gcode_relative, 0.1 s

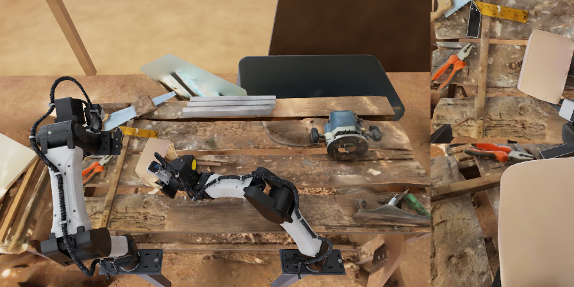R 267 238 83, 29 80 -53, 94 -34 0, 4. L 278 361 310, 48 0 -88, 3 -100 1, 94. Camera -179 4 990, 56 2 -83, 0 -100 -2

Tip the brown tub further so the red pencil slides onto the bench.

T1 G91 G1 X-1.6 Y-5.7 Z0.5 A3.0 B-0.8 C0.1 S0.0
